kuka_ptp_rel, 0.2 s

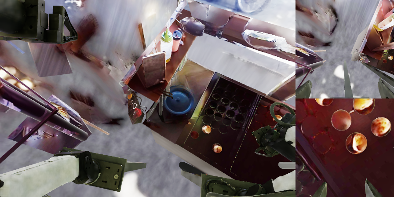R joints -32 141 31 39 9 23, 227 -398 87, 21 -30 -93, -83 -55 -1, 52. L joints 13 78 98 -85 7 11, 274 273 581, 45 -2 -90, 1 -100 3, 92. Camera 61 4 829, 36 15 -92, 17 -98 -9

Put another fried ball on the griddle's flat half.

R: PTP_REL {A1 4.70, A2 -0.04, A3 -2.22, A4 0.24, A5 2.10, A6 6.51}
R: GRIP(52.5)
